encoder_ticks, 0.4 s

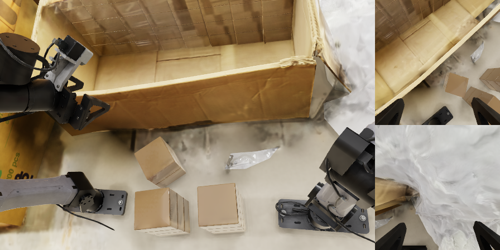R joints -40 88 109 -88 -17 -37, 273 -470 318, 48 0 -88, 0 -100 0, 92. L joints -44 67 101 -91 -3 -5, 167 164 356, 44 -34 -83, -61 -79 0, 92. Camera -115 -204 853, 38 27 -88, 10 -96 -25
1592,3050,3291,1046,1853,1632,92,1546,2806,3199,1018,2016,1986,92

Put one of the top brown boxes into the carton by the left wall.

1592,3050,3291,1046,1853,1632,92,1217,2792,3142,1001,2039,2027,92
